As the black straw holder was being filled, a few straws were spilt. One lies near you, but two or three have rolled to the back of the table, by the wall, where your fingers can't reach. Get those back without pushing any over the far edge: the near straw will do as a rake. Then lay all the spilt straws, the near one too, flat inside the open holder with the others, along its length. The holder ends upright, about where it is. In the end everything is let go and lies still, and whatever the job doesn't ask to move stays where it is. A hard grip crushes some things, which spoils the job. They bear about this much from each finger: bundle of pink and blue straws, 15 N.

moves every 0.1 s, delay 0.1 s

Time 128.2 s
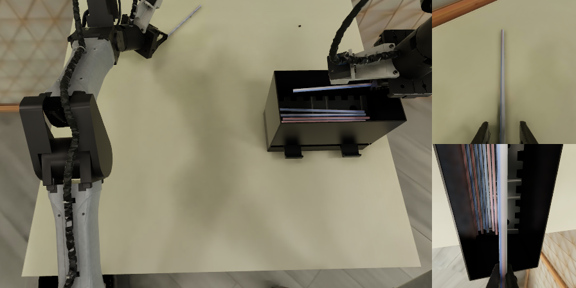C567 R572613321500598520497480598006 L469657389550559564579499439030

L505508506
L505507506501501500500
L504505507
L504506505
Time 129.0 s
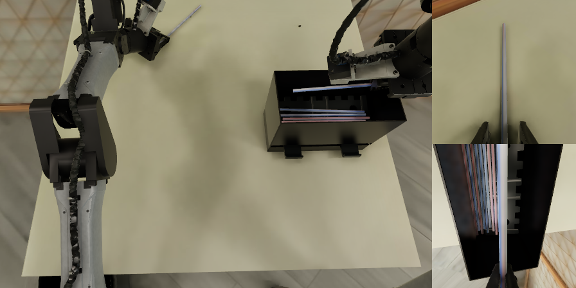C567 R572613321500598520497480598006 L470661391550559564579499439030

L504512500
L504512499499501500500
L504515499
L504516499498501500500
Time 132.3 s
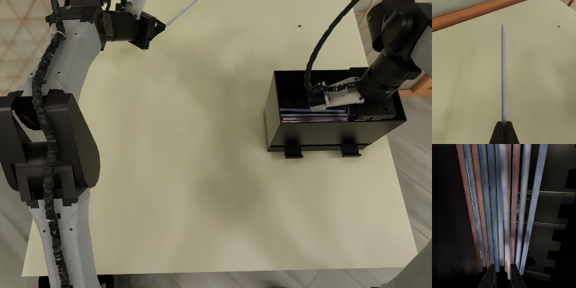C567 R573640320501600500497500600015 L473636376559559555576481438006

R499450500508500500500 L512441431484505485500
R499435499513500501500 L514442428484505484500
R499422497517500501500 L514439427485505484500
R477435510521494507504 L514440425486504484500
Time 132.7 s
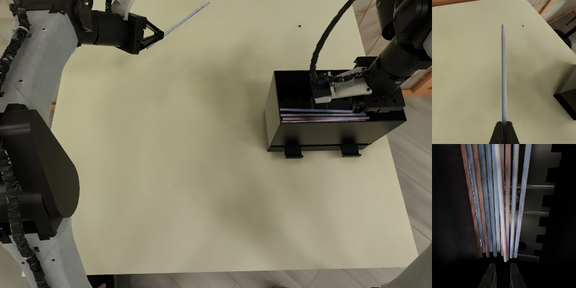C567 R573630322502600506497494600015 L476623357568559543571461441006

R455455524523487512500 L514441424486504484500
R435474533523481516508 L513448431487503485500
R425479539525478519506 L512454439489503486500
R423475537527477520509 L510465452491502488500
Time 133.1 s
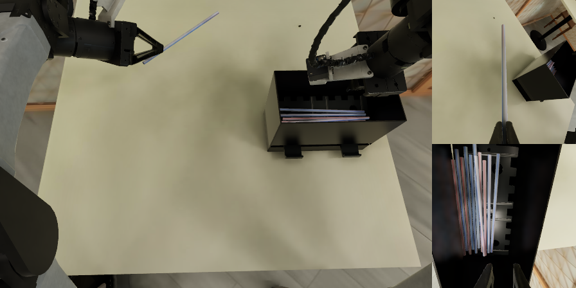C567 R561619327491597524488475596022 L479609336576556533564445446006

R423468534528476521506 L508472462493502490500
R422459528530475521508 L505478476496501492500
R420452524531474521505 L504481484499501494500
R420446515531473521508 L503482489500501496500
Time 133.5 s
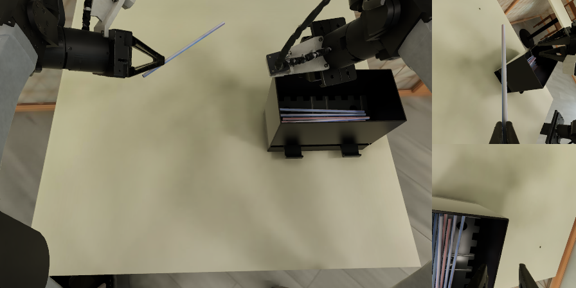C567 R539617336468587538474454585032 L481605327580553528560437450006

R421442510530473522506 L502481491502501496500
R431444504528475520506 L502480492502501497500
R440446500525478519500 L502480493503501497500
R455452497521482515500 L501482494503501497500
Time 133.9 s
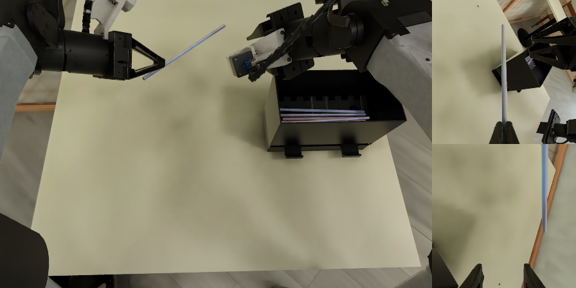C567 R517609338445571544466433565040 L481605326581552527559435451006

R465455496518486513500 L501485497503501498500
R478461496515490509500 L500491499
R486467496512493507500 L500496501
R491471496510495506500
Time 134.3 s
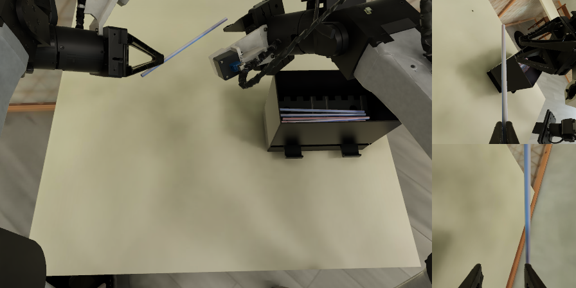C567 R508605338434561544465424554041 L482600325582550528557435450006

R493473496508496505500
R494473496508497505500
R494473496508497504500
R495476496507497504500 L500502501
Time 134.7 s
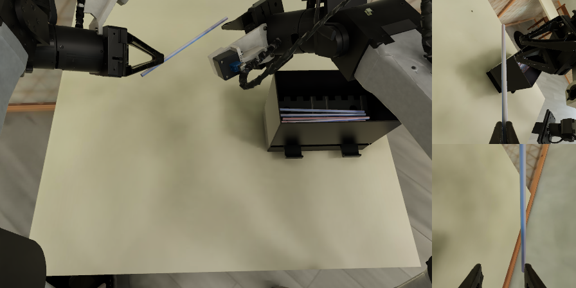C567 R508602338433559545466422552041 L482600325582550528557435449006

R496484497504498503500 L500502501
R498494499 L500502501
L500502501
R500503501 L500502501
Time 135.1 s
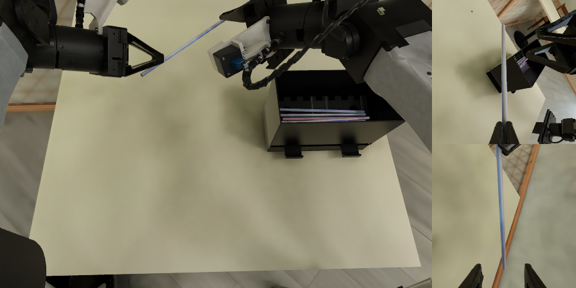C567 R506597337430554546467418546041 L482600325582550528557435449006

R500503501
R500503501 L500502501
R500503501
R500503501
R500503501
R500503501
R500502501
R500503501
R500503501
R500502501
R501502501
R501502501
R501502501
R501502501
R494506505499499498500
R487510510499498497500
R481513512499497497500
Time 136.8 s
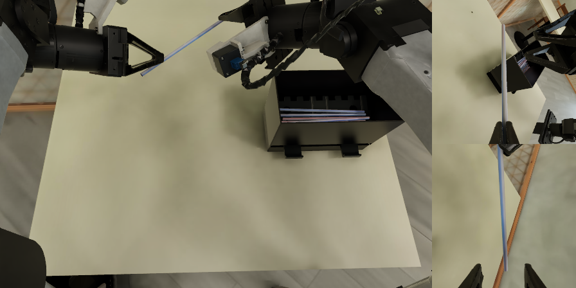C567 R505598338429555545467418547041 L482600325582550528557435449006

R480515511499497497500
R483512509499497497500
R485509509500497498500
R490505508
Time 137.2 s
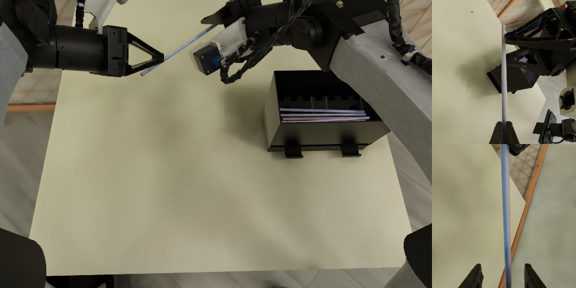C567 R498604341429557541464420548041 L482600325582550528557435449006

R493504506
R497500503501499499466
R500496501502499499466
R501494500502500499483
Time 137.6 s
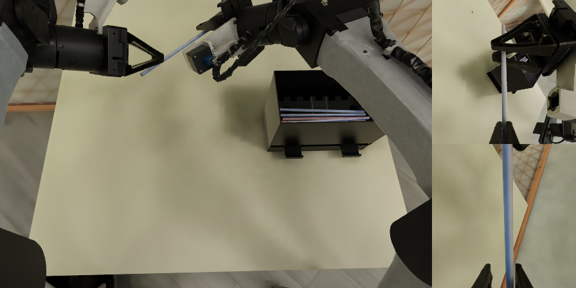C567 R496606343429558539463421549024 L481600325582550528557436449006

R502496500
R502496500
R501495499
R502496500
R502496500
R502496500
R501495500
